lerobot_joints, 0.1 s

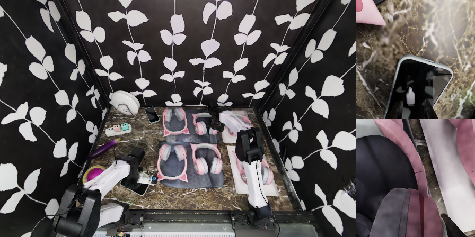R joints 17 137 117 -56 14 33, 510 -198 52, 29 -17 -94, -33 -94 6, 57. L joints -16 72 35 -53 -1 80, 161 261 38, -1 1 -100, -99 11 1, 30. Camera -109 58 897, 64 -1 -77, 0 -100 2
{"right_j1.pos": 16.9, "right_j2.pos": 137.4, "right_j3.pos": 117.4, "right_j4.pos": -56.3, "right_j5.pos": 14.0, "right_j6.pos": 33.2, "right_grip.pos": 62, "left_j1.pos": -15.6, "left_j2.pos": 72.3, "left_j3.pos": 34.6, "left_j4.pos": -52.7, "left_j5.pos": -0.7, "left_j6.pos": 80.1, "left_grip.pos": 33}

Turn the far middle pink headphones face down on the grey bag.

{"right_j1.pos": 16.9, "right_j2.pos": 137.8, "right_j3.pos": 117.3, "right_j4.pos": -55.7, "right_j5.pos": 13.9, "right_j6.pos": 33.2, "right_grip.pos": 18, "left_j1.pos": -15.2, "left_j2.pos": 73.5, "left_j3.pos": 33.9, "left_j4.pos": -49.8, "left_j5.pos": -0.5, "left_j6.pos": 81.4, "left_grip.pos": 32}
